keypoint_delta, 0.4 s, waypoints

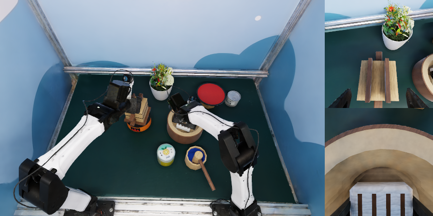R 127 840 490, 15 91 38, 93 0 -37, 74. L -132 659 492, 18 64 74, 97 0 -23, 75. Camera 901, 1 83 56, 100 -1 0

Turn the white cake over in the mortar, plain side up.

R501460499536499489459500520 L500500500504499499496499501
